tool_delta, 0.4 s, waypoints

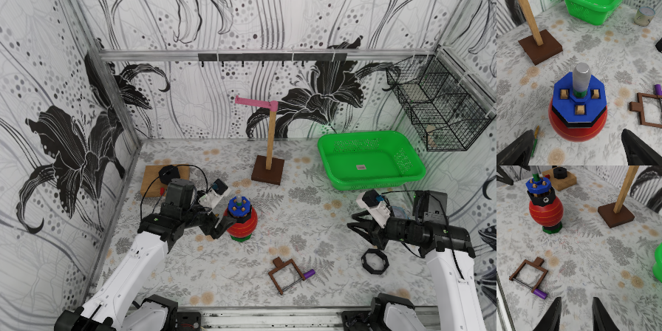R 291 682 354, -66 57 49, 61 2 79, 32. L -76 720 409, 63 61 47, 61 -3 -79, 84. Camera 919, 0 78 63, 100 0 0

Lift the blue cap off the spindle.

R502501499500500499501 L515502491503503502499
